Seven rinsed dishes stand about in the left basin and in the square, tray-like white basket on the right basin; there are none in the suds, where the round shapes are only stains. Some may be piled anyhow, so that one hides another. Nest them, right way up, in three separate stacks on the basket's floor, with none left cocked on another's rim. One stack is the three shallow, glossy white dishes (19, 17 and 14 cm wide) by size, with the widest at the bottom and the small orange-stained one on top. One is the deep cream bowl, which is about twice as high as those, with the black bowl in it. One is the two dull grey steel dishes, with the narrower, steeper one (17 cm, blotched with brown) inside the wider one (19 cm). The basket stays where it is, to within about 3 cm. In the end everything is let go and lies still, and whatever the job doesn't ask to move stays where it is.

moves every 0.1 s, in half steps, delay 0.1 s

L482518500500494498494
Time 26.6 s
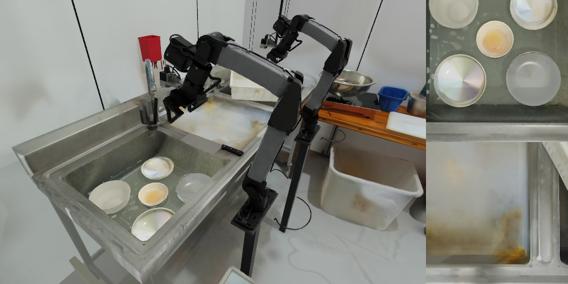C533 R575584563461587531558497581092 L475586419462589526556500583092

L464536500500490498494
L443556502500478496489
L427564502501470494489
L428554498502466498489
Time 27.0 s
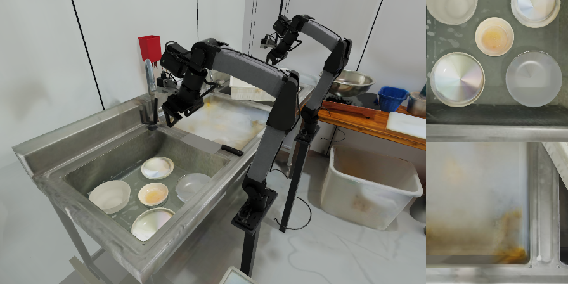C533 R575584563461587531558497581092 L471593420465591524552498585078

L424550496504458498489
L424550492504452498489
L435542491502458500489
L433548491502454498489
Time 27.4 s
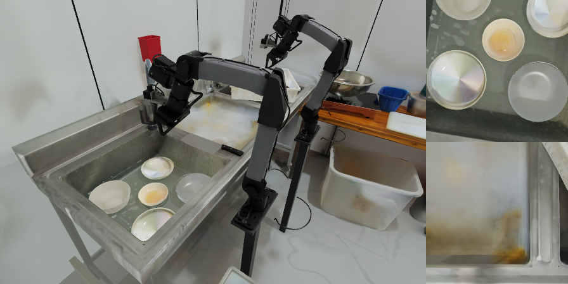C533 R575584563461587531558497581092 L461602422465592518537496593061

L431552488502450496491
L443540488502458498495
L441546487502454498500
L437546487504448498500
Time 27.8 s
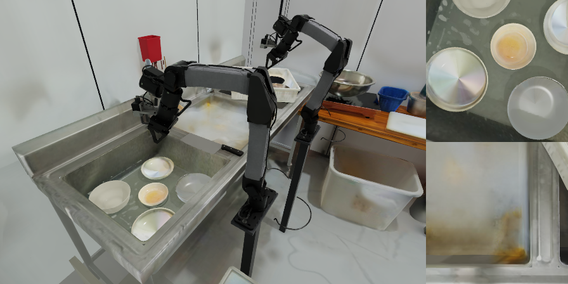C533 R575584563461587531558497581092 L453609422465593513520494598052

L429556486504442496500
L425562486505438494500
L421554485506436497500
L419540487508436503500
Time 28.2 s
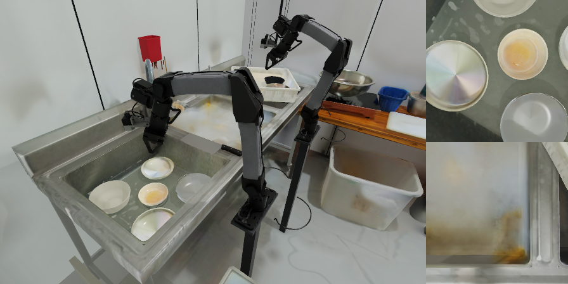C533 R575584563461587531558497581092 L444621423470595505494493600052

L417536489509436505500
L421540487510436503500
L421546487508436501500
L421548485508436501500
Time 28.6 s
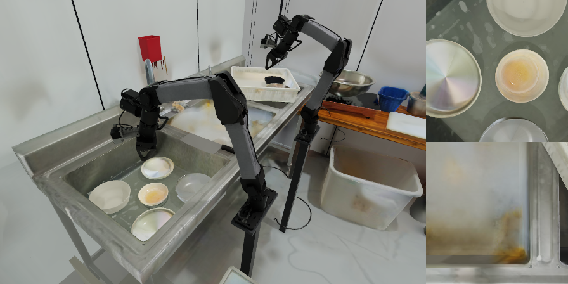C533 R575584563461587531558497581092 L433629424471596501467489594052

L423552485508436501500
L425554484508434503500
L427558484508436503500
L430562482508438503500
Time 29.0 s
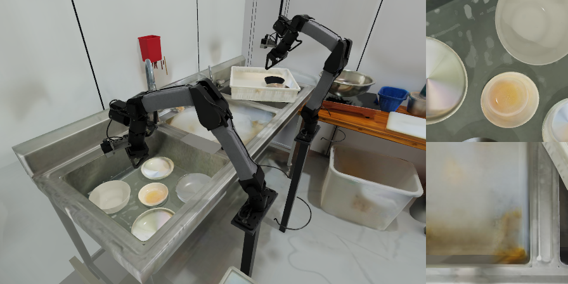C533 R575584563461587531558497581092 L422639425473596498442486580052

L448544482506452503500
L450546480504454502500
L448550482504452502500
L447550484504456502500
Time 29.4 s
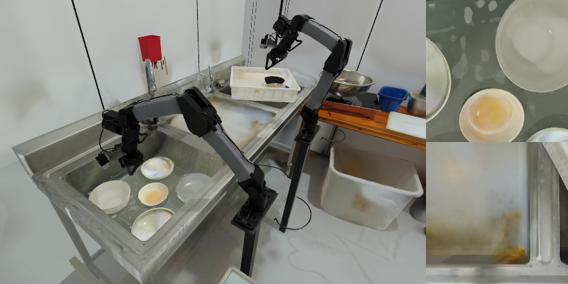C533 R575584563461587531558497581092 L413647425474596497426482565052

L456568481502458500500
L464574478502458500500
L462572478502460502500
L470550479500468504500
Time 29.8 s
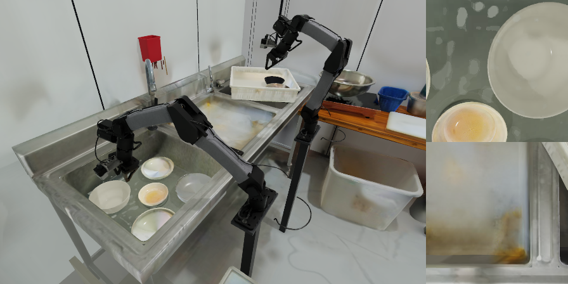C533 R575584563461587531558497581092 L407659426476597496416481551052

L476542479498476504500
L480536480496482504500
L482540480496486504500
L486544480496488502500
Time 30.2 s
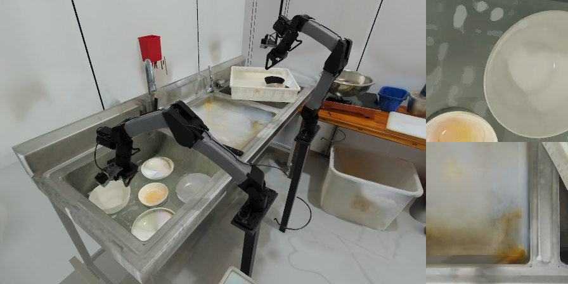C533 R575584563461587531558497581092 L405664426475597496413480545052

L490540479494490501500
L494538477494492499500
L501540476494492497500
L505544474492492495500
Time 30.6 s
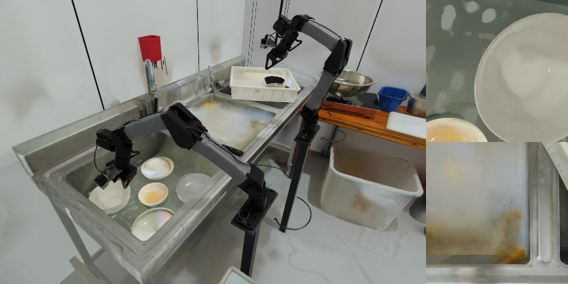C533 R575584563461587531558497581092 L403666426472596497413476544052

L509550473493492493500
L509550473493492493500
L511546473493492493500
L509538473492494495500
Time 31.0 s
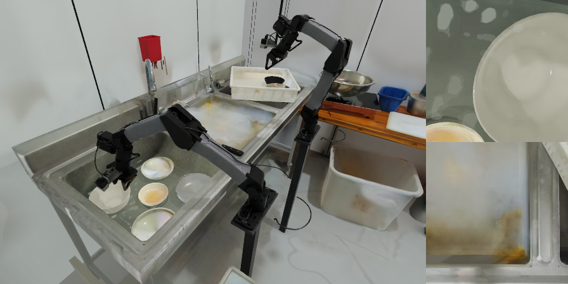C533 R575584563461587531558497581092 L403669426472596496413477543052

L509532475492494495500
L509528475492494495500
L507524475492494495500
L509524475493494493500
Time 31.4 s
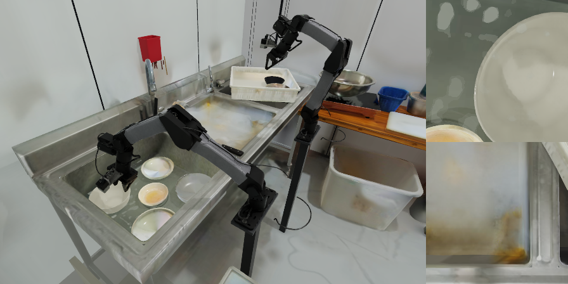C533 R575584563461587531558497581092 L403670426472596497413476543052

L509526475493494493500
L509524475491494493500
L509524475493494493500
L509524475493494493500
L509524475493494493500
L509524475493494493500
L509524475493494493500
L509520477492494495500
L506510485494496497500
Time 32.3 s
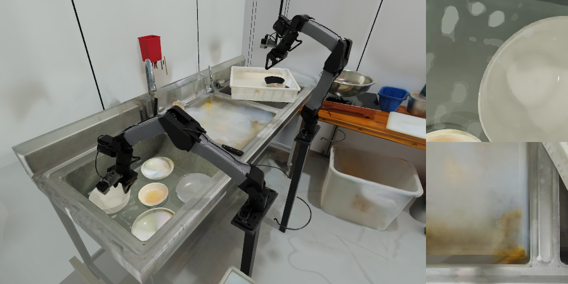C533 R575584563461587531558497581092 L403673424474596494412478542052

L505502492
L504500496
L504500496
L504502498
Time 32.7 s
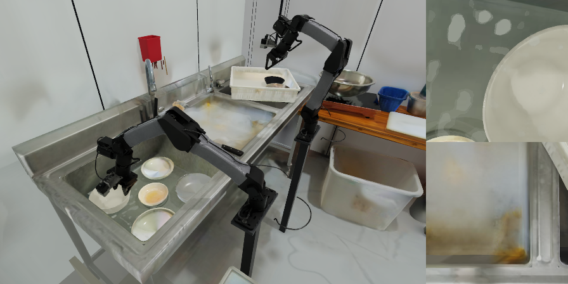C533 R575584563461587531558497581092 L403673423474596493412479542052

L504502498
L504500498
L504500498
L504502498
L504500498
L504500498
L504500498
L502518498
L502534498
L500556500
L500568500
L500562500
L498552502
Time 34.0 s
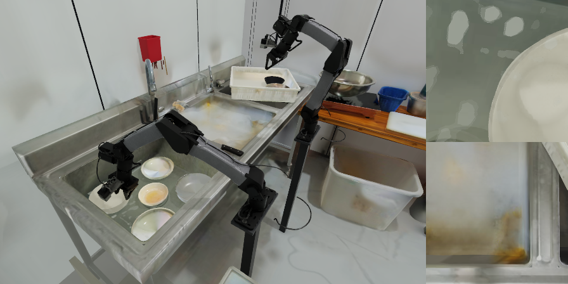C533 R575584563461587531558497581092 L404682423476597492411481542052

L496538502
L494530503
L496528502
L498524500
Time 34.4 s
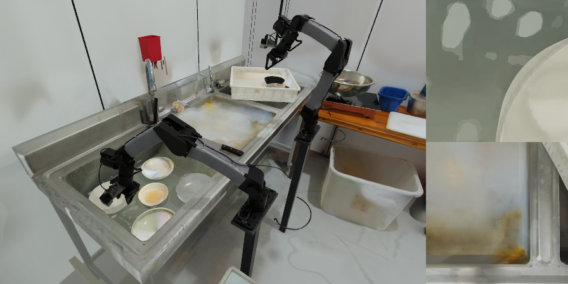C533 R575584563461587531558497581092 L403686423475597493411480542052

L500524500
L500522500
L502524500
L502526500
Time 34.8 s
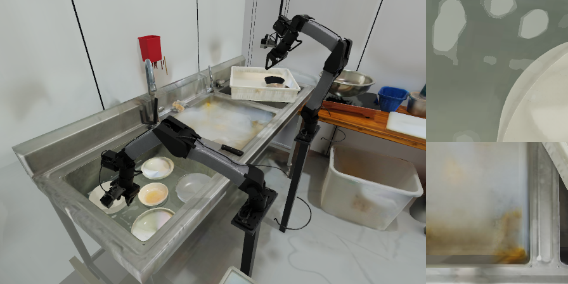C533 R575584563461587531558497581092 L403689423475596493411480542052

L502520500
L502514500
L502508500
L502506500
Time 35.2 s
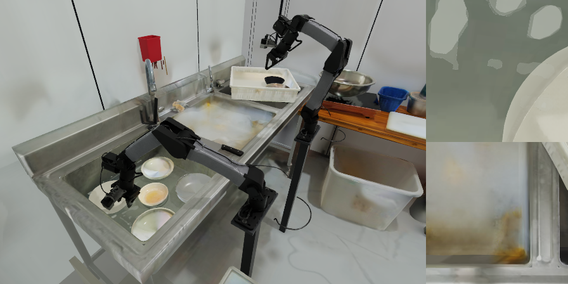C533 R575584563461587531558497581092 L403691423475596493411480542052

L502506500
L502504500
L502504500
L502504500
L502504500
L502504500
L502504500
L502504500
L502504500
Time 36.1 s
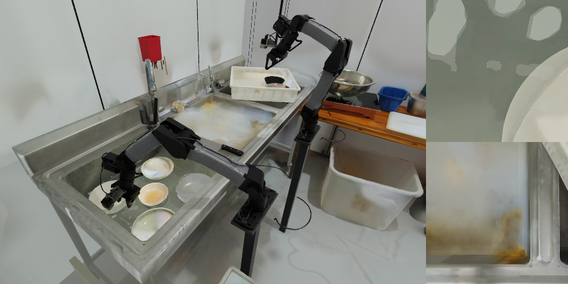C533 R575584563461587531558497581092 L403691423474596493411480542052

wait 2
L502502500500500500494
L502502500500500500494
L502502500500500500489
L500500502500500500489
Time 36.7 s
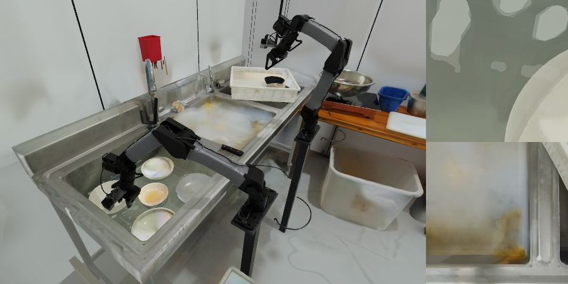C533 R575584563461587531558497581092 L403692423475596492411480542043

L500498502500500500489
L500498502500500500489
L500498502500500500489
L500498502500500500489
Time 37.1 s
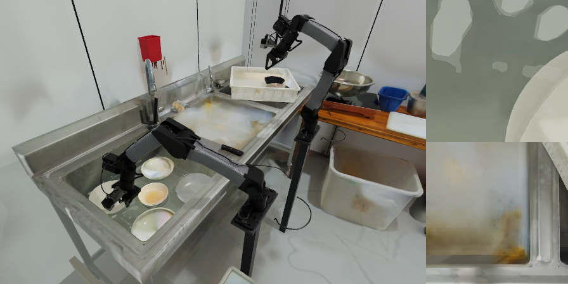C533 R575584563461587531558497581092 L403692423475596492411480541025

L500498502500500500489
L500498502500500500489
L500498502500500500491
L502498502500500500493
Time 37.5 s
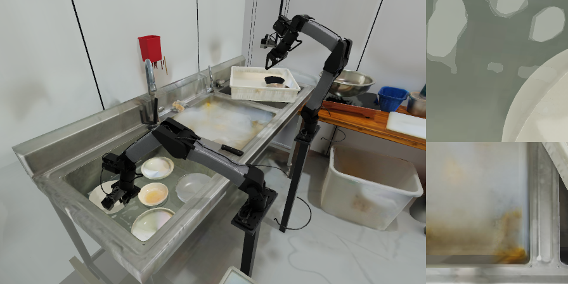C533 R575584563461587531558497581092 L402691423473596493411478541008

L504500500500500498495
L504500500500500498495
L508500497498500496495
L508500497498500496495
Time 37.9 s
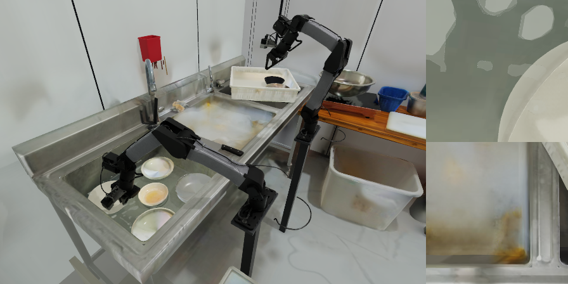C533 R575584563461587531558497581092 L402691424472596493412477541007

L508500497498500496495
R477506489500500500494 L508474497498500496504
R454514477498500500494 L508448497
R431520468496502502489 L510418497
R425526472494506501489 L512390497
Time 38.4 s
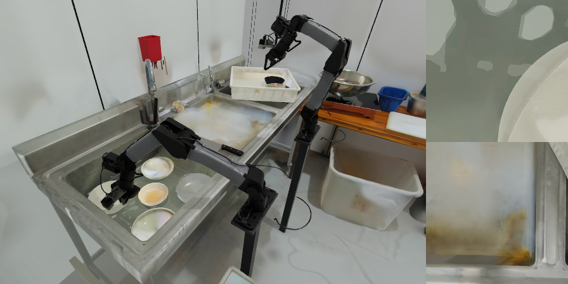C533 R569584558459587528554499584083 L402691423473596493411478541007

R422528477494512501489 L510364499
R420528477494514501489 L515350512502508502500
R420526477494514503489 L513338526505516511500
R445516490498514504492 L495350528506516517500
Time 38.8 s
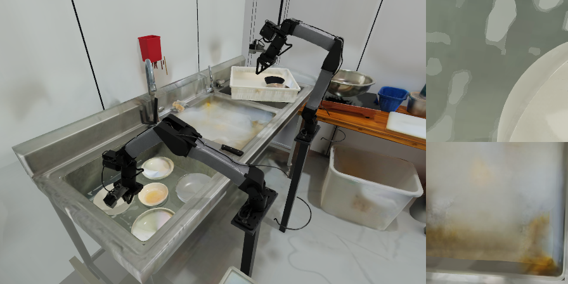C533 R557589552461589523554502584066 L411685421485598489410491542007

R445512490497514506500 L492344539510522521500
R458504495499512506500 L479364544511522523500
R441508485497508506500 L501366548510528521500
R428510480497508506500 L512360556512534521500
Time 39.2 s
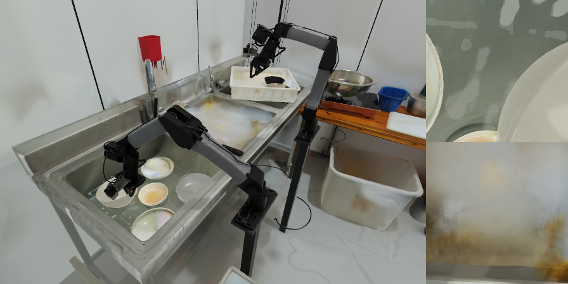C533 R550593549462590521557505582062 L414676422483598489412490547007

R414508474495508508500 L524352559512538519500
R435498485499508508500 L502364555516532522500
R458492497501510508500 L487380549515524524500
R455492493501510508500 L495386546516526522500
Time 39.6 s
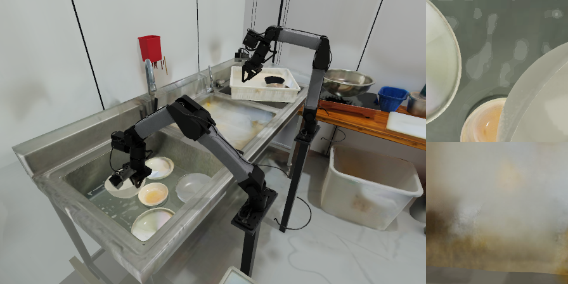C533 R541596544462591518557507582062 L421666427483598492419490558007

R432496482497508510500 L515386548514532520500
R413506472495506509500 L528372557516540520500
R430508480495506508500 L513372560518536522500
R430506478495508508500 L511368562520536522500
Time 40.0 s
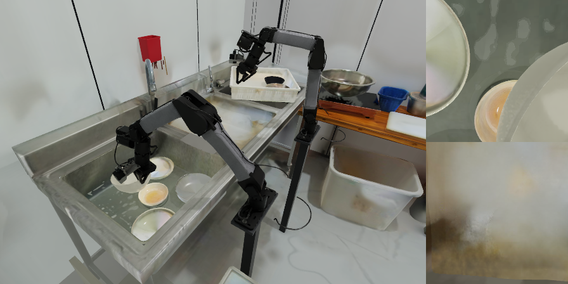C533 R531599540462591516558510581062 L428661429483598493426492567007

R426502474495508509500 L516374558518538520500
R411504466495506509500 L530380556516540518500
R430508474495506508500 L525392551516534516500
R430510476495506506500 L530390556518538516500
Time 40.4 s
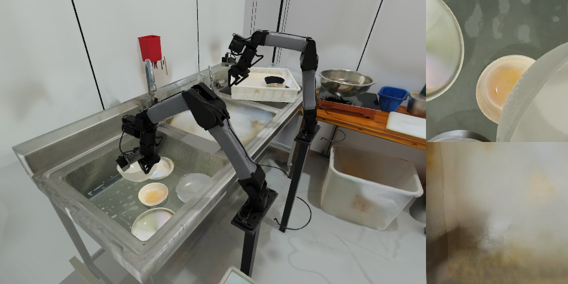C533 R520601535460591513558514580062 L433653433482598497436491577007

R428510474495506506500 L532388558518540516500
R417510467493506507500 L540384561518544516500
R424522463494504503500 L547378570519548514500
R431524466494504503500 L552378576521552514500
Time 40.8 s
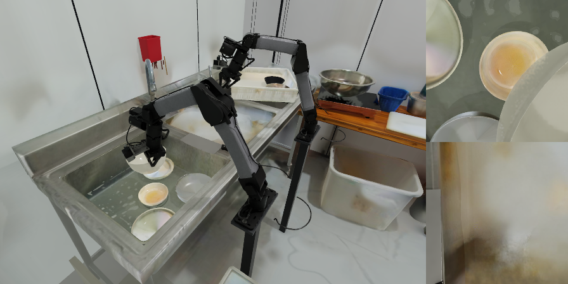C533 R509604530459590511559517579062 L440646438482598500449490586007

R445518474496506504500 L547388570521546514500
R460518481496504502500 L550392572521548512500
R470520485 L554396574521548512500
R477520489 L551402570521544512500
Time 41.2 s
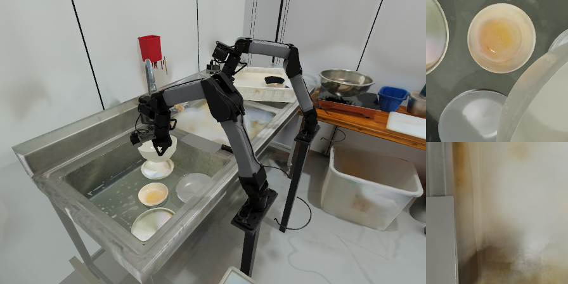C533 R503607527459591510559518578062 L448639445483598504467490594007

R479514492 L554400578521546512500
R483508494 L555398585523548511500
R485506494 L549400582523546511500
R487506494 L548396592527546513500
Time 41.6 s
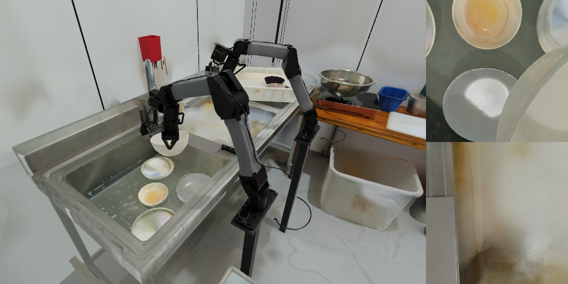C533 R502608527459591510560518578062 L458637452487599506486493599007

R487506494 L545394600529546513500
R487506494 L543396599529544513500
R487506494 L547402604529544511500
R487506494 L549414606527544509500
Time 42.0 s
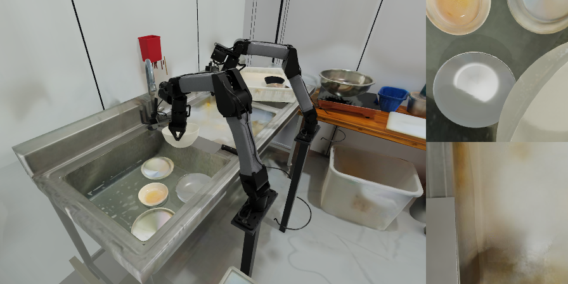C533 R502608527459591510560519578062 L465631462487599510504490599007

R487506494 L551426606526544505500
R487506494 L539438587524534503500
R487506494 L539450587522534500500
R487506494 L542454589520534500500
